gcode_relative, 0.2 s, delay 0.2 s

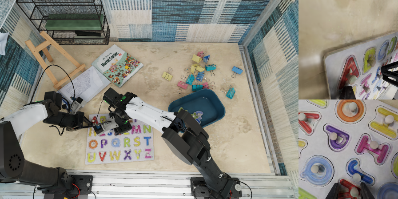R 222 125 21, -30 40 -86, 85 53 -5, 28. L 249 244 18, 3 -64 -77, 6 -76 64, 0. Camera 47 -41 791, 40 2 -92, 2 -100 -1

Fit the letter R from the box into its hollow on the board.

T1 G91 G1 X0.6 Y0.6 Z2.2 A0.0 B0.1 C-0.2 S28.0
T2 G91 G1 X0.0 Y0.6 Z0.0
